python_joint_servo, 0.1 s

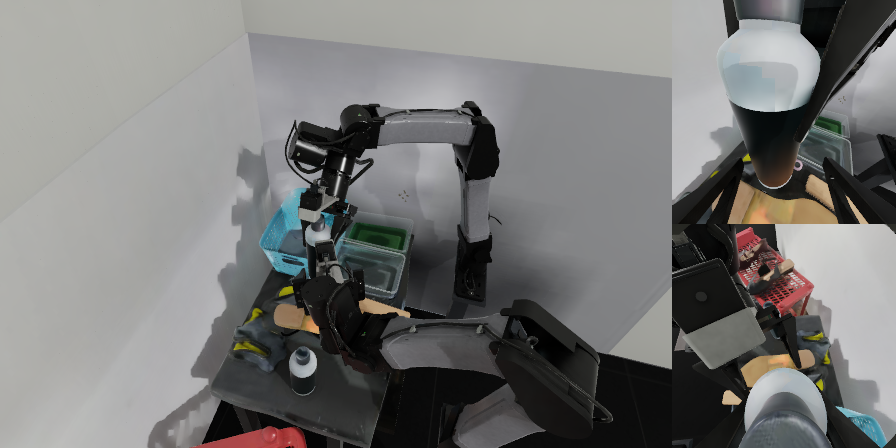R joints 22 103 108 -70 -38 -54, 338 13 261, 6 70 -72, 100 -10 -1, 47. L joints -14 77 39 19 50 12, 319 29 205, 39 -89 -23, -91 -41 6, 85. Camera 156 517 821, 20 -70 -69, -96 -28 0
right.servo_j([0.390, 1.803, 1.878, -1.221, -0.662, -0.942])
right.gripper.move(0.047)
left.servo_j([-0.251, 1.344, 0.675, 0.332, 0.880, 0.201])
left.gripper.move(0.085)

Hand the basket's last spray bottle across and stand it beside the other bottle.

right.servo_j([0.391, 1.800, 1.874, -1.215, -0.661, -0.939])
right.gripper.move(0.004)
left.servo_j([-0.273, 1.369, 0.732, 0.365, 0.841, 0.184])
left.gripper.move(0.086)
